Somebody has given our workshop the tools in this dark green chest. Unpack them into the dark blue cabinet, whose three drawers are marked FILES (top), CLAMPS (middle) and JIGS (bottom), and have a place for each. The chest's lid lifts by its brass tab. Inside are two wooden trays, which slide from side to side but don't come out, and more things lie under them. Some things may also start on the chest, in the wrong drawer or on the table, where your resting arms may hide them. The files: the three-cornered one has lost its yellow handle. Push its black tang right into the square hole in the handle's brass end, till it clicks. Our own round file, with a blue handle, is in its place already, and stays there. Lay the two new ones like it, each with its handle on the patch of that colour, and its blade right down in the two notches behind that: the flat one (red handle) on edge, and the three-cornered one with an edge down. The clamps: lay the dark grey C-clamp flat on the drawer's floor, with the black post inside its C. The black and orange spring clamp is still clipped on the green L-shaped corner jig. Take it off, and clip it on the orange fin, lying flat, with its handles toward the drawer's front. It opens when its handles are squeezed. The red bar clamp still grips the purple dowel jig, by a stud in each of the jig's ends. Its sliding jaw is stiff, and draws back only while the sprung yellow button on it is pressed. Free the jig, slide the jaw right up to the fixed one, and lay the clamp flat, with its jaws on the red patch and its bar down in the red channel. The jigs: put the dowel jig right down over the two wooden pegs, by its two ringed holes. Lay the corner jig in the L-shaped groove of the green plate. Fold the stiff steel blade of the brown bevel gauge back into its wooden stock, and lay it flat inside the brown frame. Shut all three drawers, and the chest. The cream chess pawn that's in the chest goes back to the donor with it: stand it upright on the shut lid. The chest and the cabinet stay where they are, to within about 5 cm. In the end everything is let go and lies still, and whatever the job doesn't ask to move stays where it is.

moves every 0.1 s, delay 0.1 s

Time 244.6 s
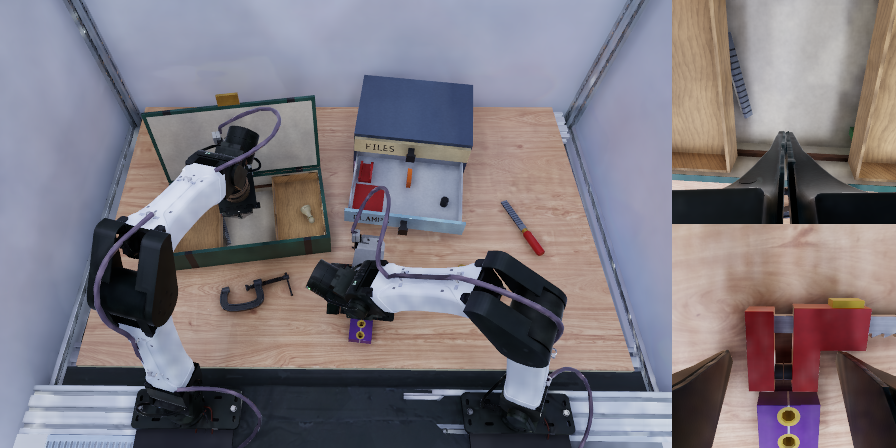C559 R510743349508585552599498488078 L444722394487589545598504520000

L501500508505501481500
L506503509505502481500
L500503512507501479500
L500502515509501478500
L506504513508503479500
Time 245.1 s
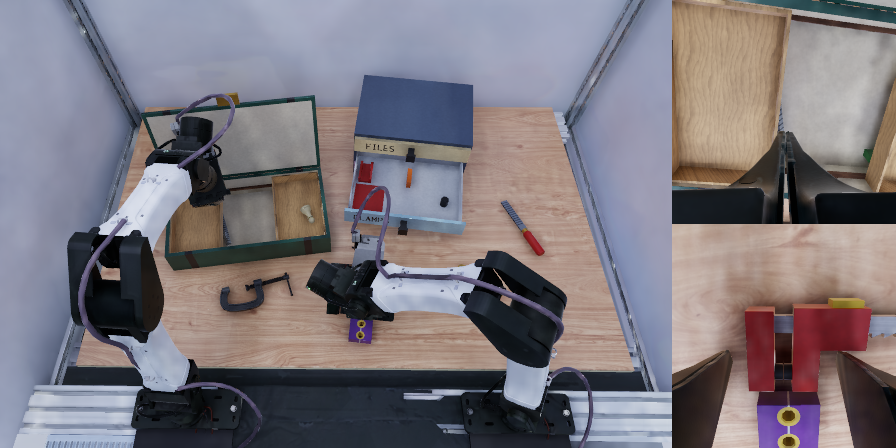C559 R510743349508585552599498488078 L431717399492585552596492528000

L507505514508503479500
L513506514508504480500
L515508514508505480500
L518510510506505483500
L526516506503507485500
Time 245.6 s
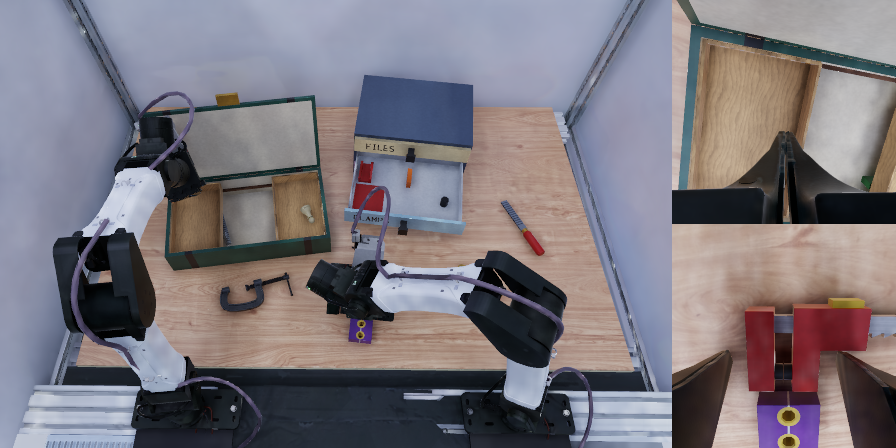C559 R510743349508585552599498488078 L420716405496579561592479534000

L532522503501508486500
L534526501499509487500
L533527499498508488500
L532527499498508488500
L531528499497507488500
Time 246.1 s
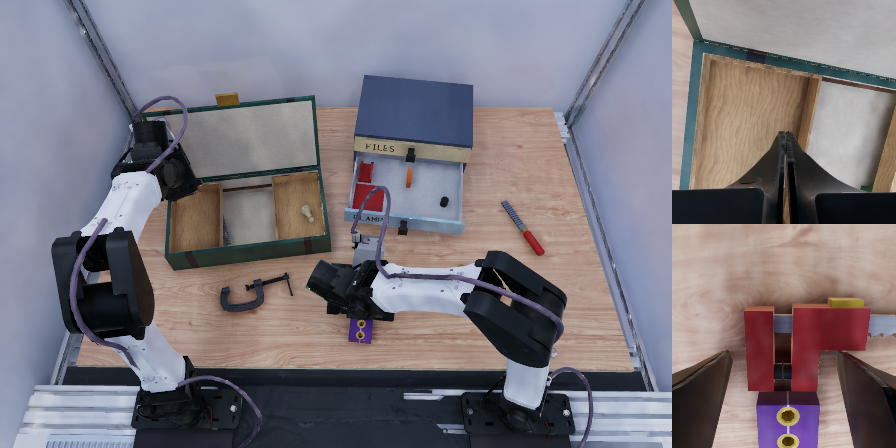C559 R510743349508585552599498488078 L420717407498576565591475532000

L531529498497507488500
L531529498497507488500
L531528497497507488500
L531525497497507488500
L531522497497507488500
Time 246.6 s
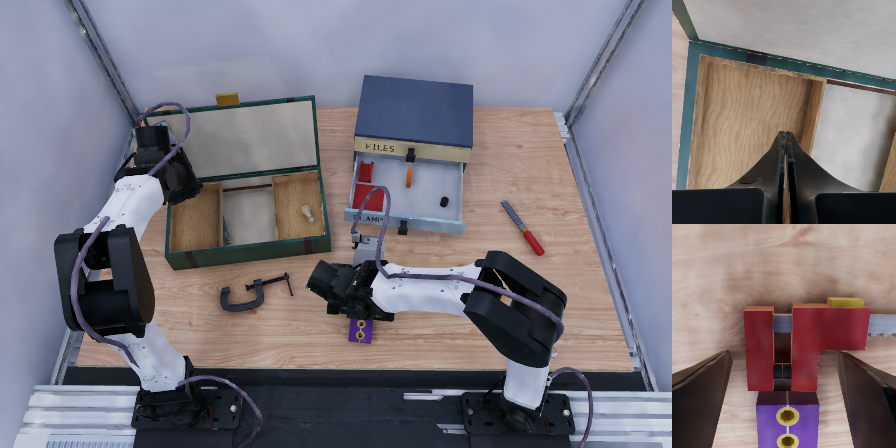C559 R510743349508585552599498488078 L420720407498576565591475532000

L531521496497507488500
L531521496496507488500
L531521495496507489500
L529519495496507489500
L524511497498506491500
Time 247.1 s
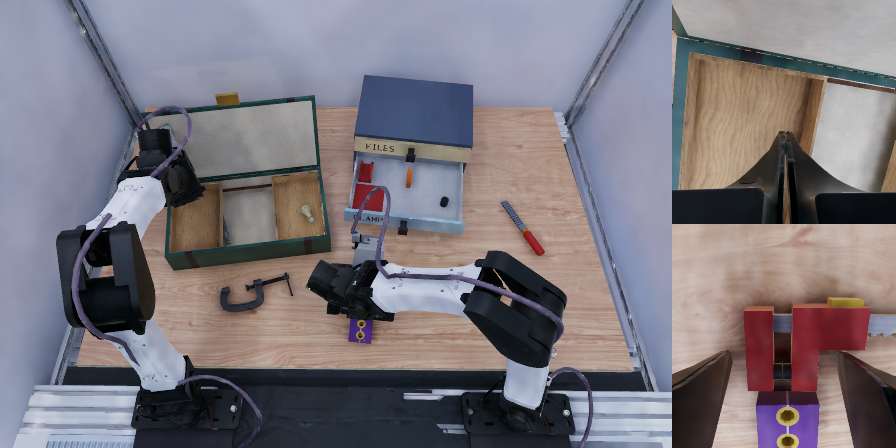C559 R510743349508585552599498488078 L421724407501577563591473532000

L520502500500505493500
L514496502502504496500
L507496501501502498500
L502498500
hold
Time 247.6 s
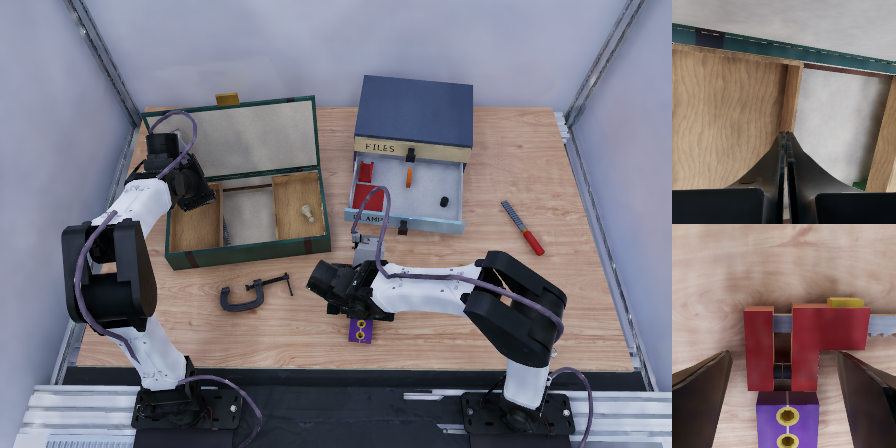C559 R510743349508585552599498488078 L427726406510577562590466528000

L498499500
L498499500
L498499500
L498499500
L498499500
L498499500
L498499500
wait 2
R500500500500500501460
R500500500500500501460
R500500500500500501460
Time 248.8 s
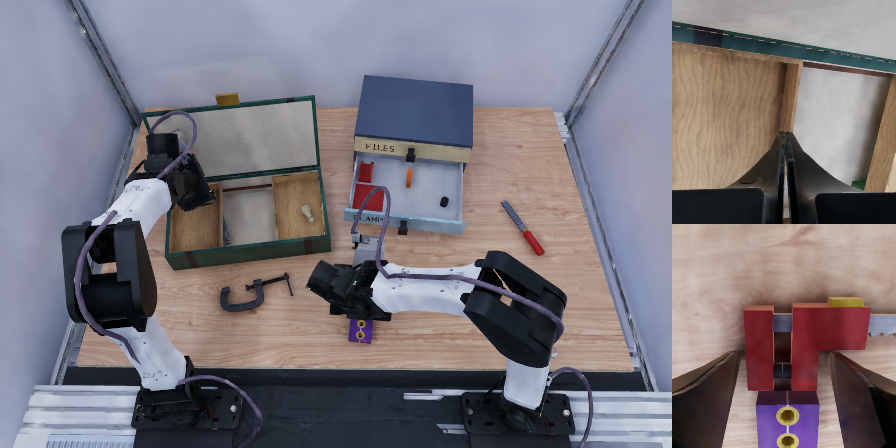C559 R510744349508585552599498488058 L427726406510578562590466528000

R500499501500500500460 L500498501
R500499501500500500460 L499498501
R500499501500500500460 L499498501
R500488501 L496497497
R500478501 L492497493501501500500
R500463503499499500490 L490500490
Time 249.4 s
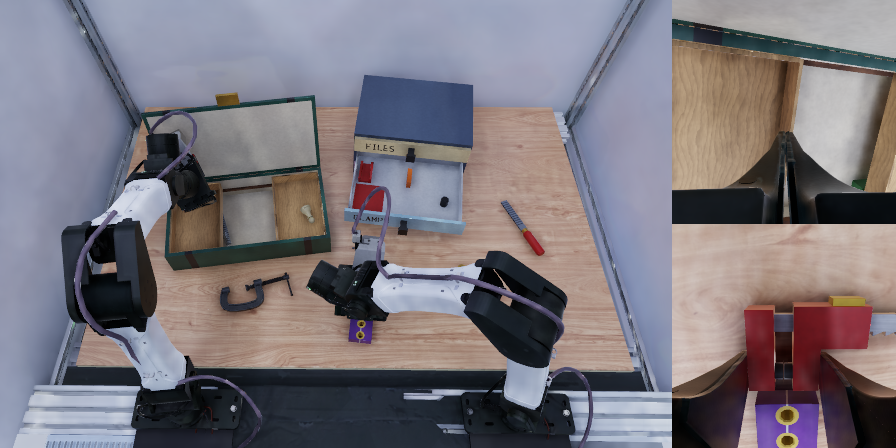C559 R511743348508585552599498488048 L427726406510578562590466528000

R497450507500498501490 L488504487
R494445510500497501490 L489507485501502500500
R498445513499496500490 L494511487501503499500
R504449514496494497490 L497511492502503499500
R507451515495493496490 L499511495503503499500
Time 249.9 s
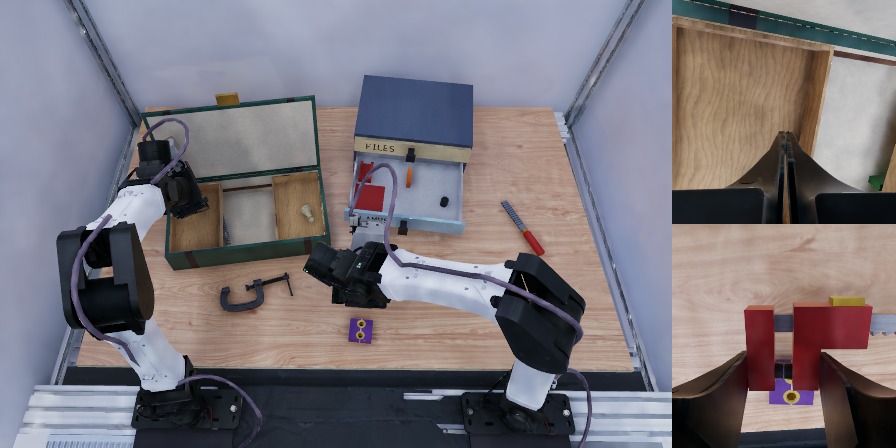C559 R509728350505586551600500491048 L423729402509579561590468529000

R506463510496494496490 L500507497503503499500
R506464513496489497490 L500508497502502499500
R506464516495484497490 L500508498502502499500
R505465518496485499490 L500509497502502498500
R502467524498481501490 L503509496
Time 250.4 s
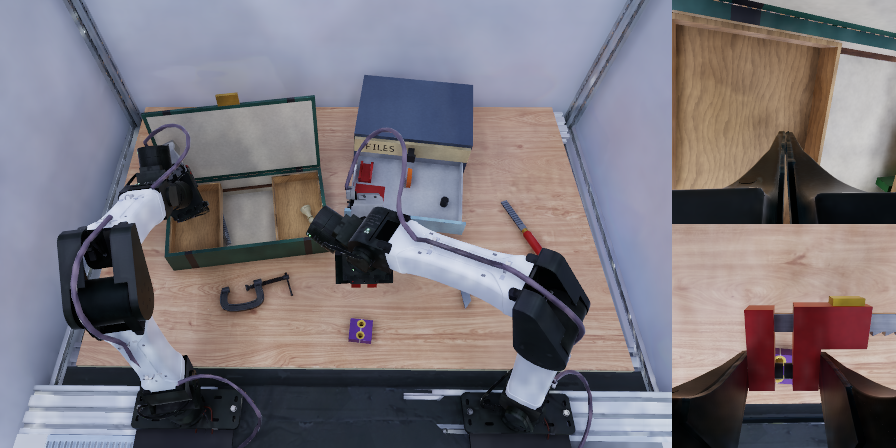C559 R510715354503589545600496501048 L423730402509578562591468527000

R502475523497476501490 L507508497
R501479525497472503490 L513506499
R499479529498471505490 L520506499
R497483530499470506490 L526506500
R493484531500468508490 L530507500
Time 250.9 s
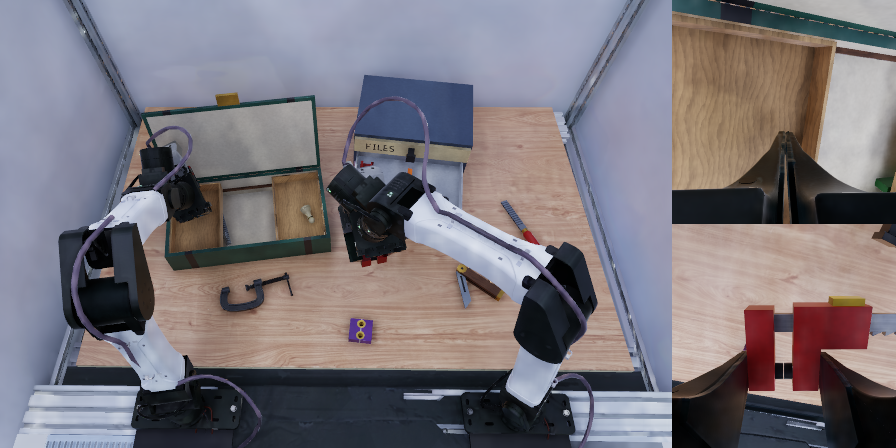C559 R514709362492592538597498526048 L425731402511577562591467525000

R490488532501468509490 L531507500
R488491534502468509490 L532507501
R487495535502468509490 L536507501
R487497536502467509490 L540507502
R488497536502467510490 L540508503
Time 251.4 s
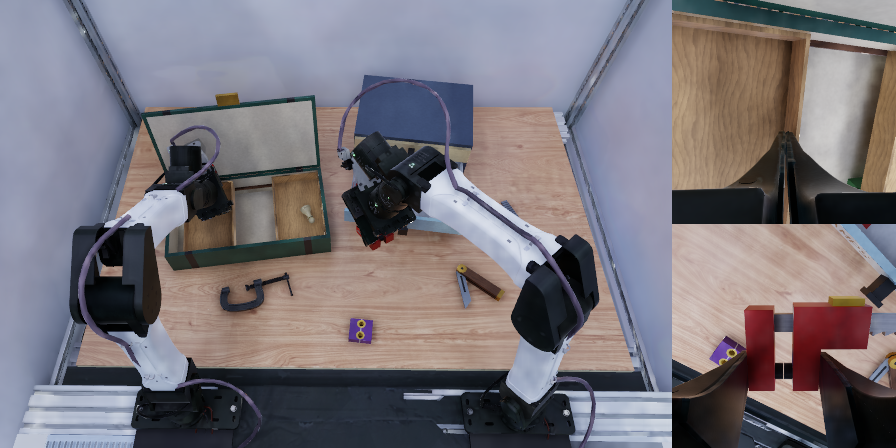C559 R516706370475592529583506555048 L437731403511577563592468524000

R489496536502468510490 L540508505499497498500
R490496533501468510490 L537506507500497498500
R492497530500467510490 L535503508500497498500
R494499528499467510490 L529502507501497498500
R495500526499467510490 L525502507500497498500
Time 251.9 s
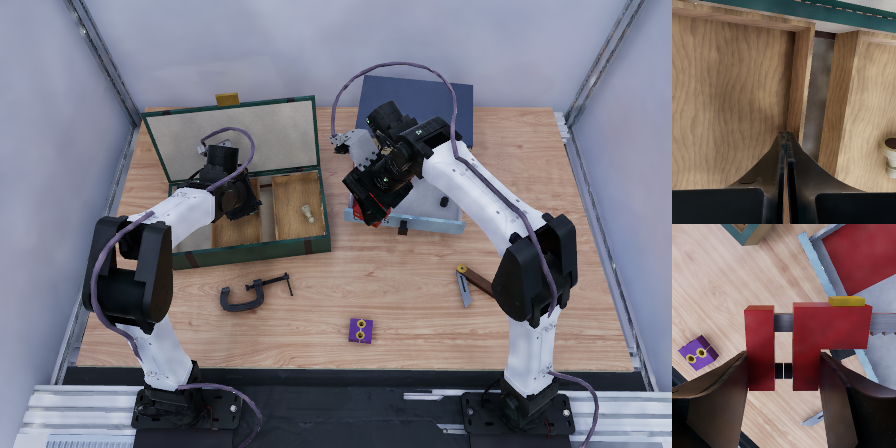C559 R515705382459590517559512580048 L451732404512578562592468524000

R496500526500468510490 L519502505
R497501525500468511490 L515502505
R498504526502469513490 L512503503
R499507526504472514490 L509503503
R499507516502478512490 L508503503
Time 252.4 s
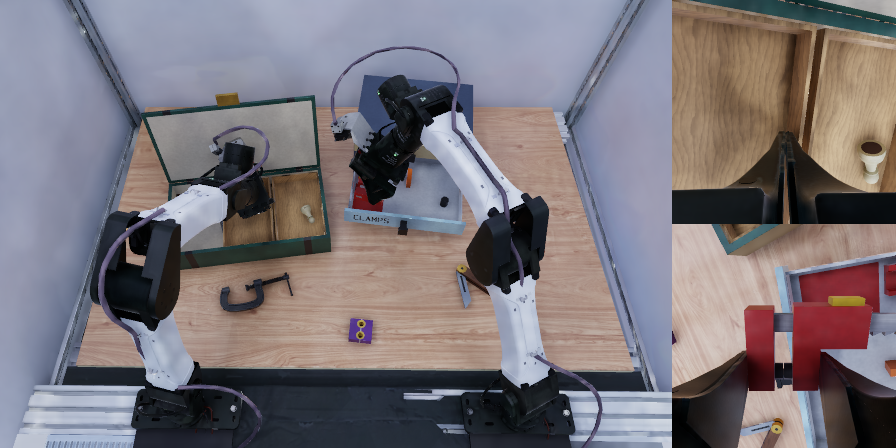C559 R516706395448585504529514595048 L457732405511578562591467525000

R497511507499485509490 L507503503
R493513502497490507490 L506503502
R492516499495493505490 L505503502
R492515501495495504490 L505503502
R493515502495497504490 L505502502
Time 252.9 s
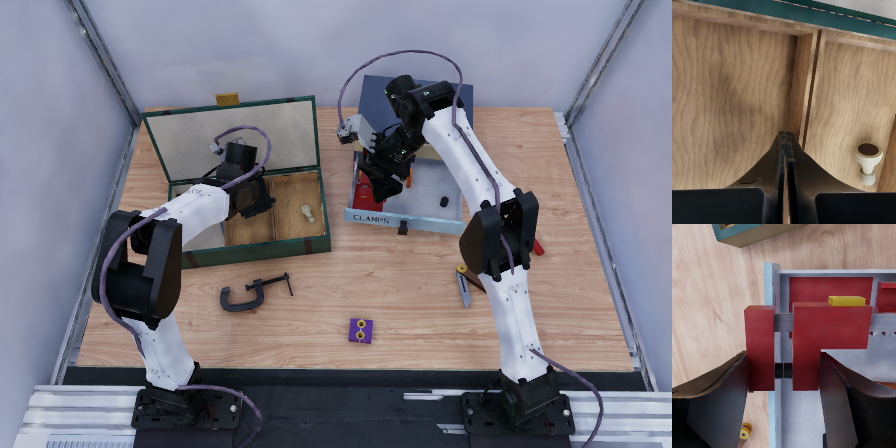C559 R517710398445583495515515598048 L457732405511578562591467526000

R493512502496498504490 L504502501
R493510500496498504490 L503500501
R493510501496498504490 L504500501
R493513501496498504490 L503499501
R493513501496499504490 L503499501
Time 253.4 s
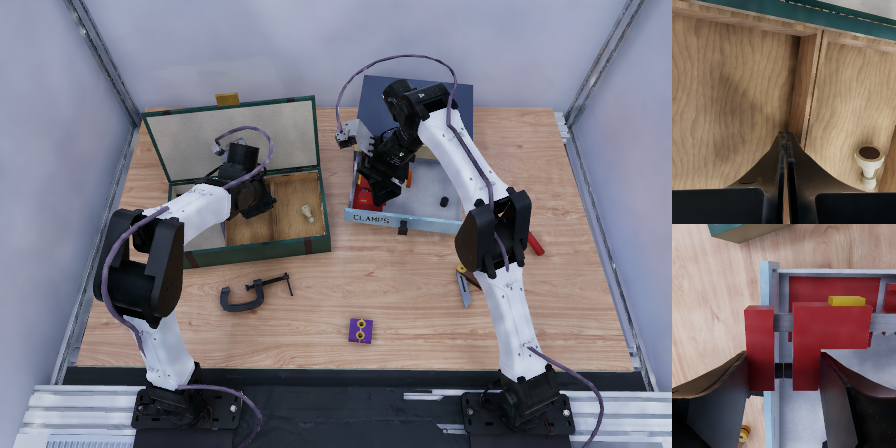C559 R517714398446584492514518597048 L458733406510578562591468527000

R493509500496499504490 L502499501
R493508500497499504490 L502499501
R493507501497499504490 L502499501
R493506501497499504490 L502499501
R493506501497499504490 L502499501
